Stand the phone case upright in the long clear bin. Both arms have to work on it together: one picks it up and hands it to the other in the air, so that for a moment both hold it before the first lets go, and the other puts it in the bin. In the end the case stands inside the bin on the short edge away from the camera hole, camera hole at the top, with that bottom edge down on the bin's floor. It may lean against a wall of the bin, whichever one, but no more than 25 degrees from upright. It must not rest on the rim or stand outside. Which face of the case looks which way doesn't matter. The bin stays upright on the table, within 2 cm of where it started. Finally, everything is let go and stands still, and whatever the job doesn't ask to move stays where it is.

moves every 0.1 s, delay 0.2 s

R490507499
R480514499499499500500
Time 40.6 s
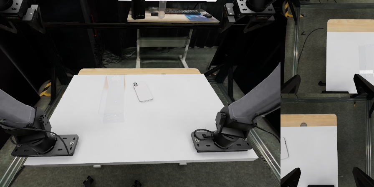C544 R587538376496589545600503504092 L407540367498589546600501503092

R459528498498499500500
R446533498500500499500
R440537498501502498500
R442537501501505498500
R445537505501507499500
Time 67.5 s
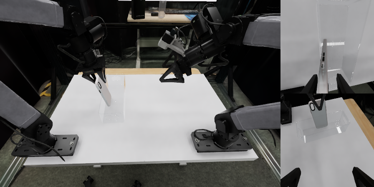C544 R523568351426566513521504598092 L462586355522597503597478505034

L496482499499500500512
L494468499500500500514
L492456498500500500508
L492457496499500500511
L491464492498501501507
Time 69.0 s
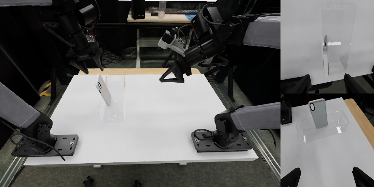C544 R523568351426566513521504598092 L459572355522598503598478504059

hold
hold
hold
hold
hold
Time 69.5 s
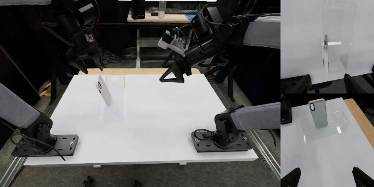C544 R523568351426566513521504598092 L459572355522598503598478504059

hold
hold
hold
hold
hold
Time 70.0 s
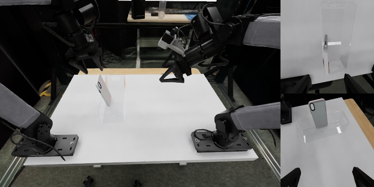C544 R523568351426566513521504598092 L459572355522598503598478504059

hold
hold
hold
hold
hold
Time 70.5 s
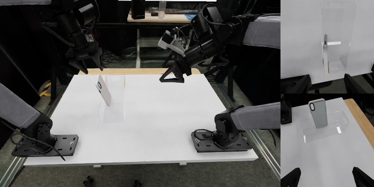C544 R523568351426566513521504598092 L459572355522598502597478504059

done
